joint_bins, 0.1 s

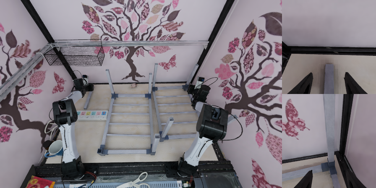R joints -23 114 68 36 -14 1, 545 -490 183, 98 -15 -17, -16 -99 -5, 58. L joints 12 146 115 -1 9 6, 675 419 64, 86 3 -52, 3 -100 -2, 57. Camera -57 -61 798, 64 -1 -77, -2 -100 -1

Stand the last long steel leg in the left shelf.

128 128 128 128 128 128 159 128 129 130 125 128 129 156
